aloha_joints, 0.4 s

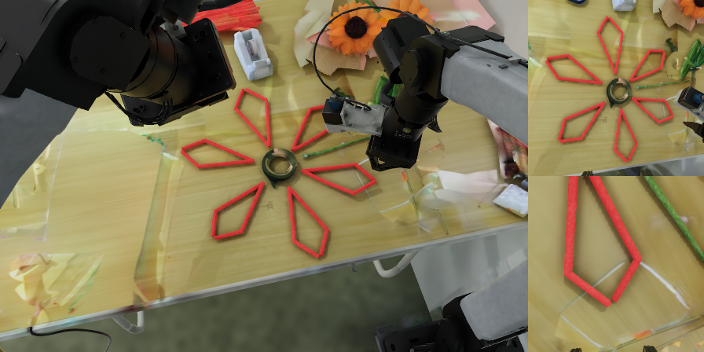R joints 4 94 67 -61 -2 -54, 294 -283 88, 4 4 -100, 85 -53 1, 35. L joints -50 113 139 -85 -8 -52, 304 -12 321, 44 -31 -84, 1 -94 34, 27. Camera -4 1 703, 44 -13 -89, -23 -97 3
[-0.867, 1.970, 2.428, -1.476, -0.137, -0.915, 0.30, 0.075, 1.638, 1.177, -1.063, -0.042, -0.941, 0.38]

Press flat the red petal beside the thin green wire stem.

[-0.867, 1.970, 2.428, -1.476, -0.137, -0.915, 0.30, 0.115, 1.663, 1.117, -1.032, -0.001, -0.991, 0.30]
